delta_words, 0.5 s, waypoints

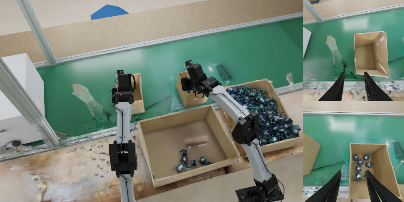R 196 1024 814, -20 70 69, 96 0 28, 58. L -153 987 710, -24 73 64, 97 13 22, 45. Camera 1205, 0 83 56, 100 0 0

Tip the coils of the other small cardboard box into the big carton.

R left 9 down 1 away 4 tipaway 1 cw 1 close 1 L right 0 tipaway 0 close 1
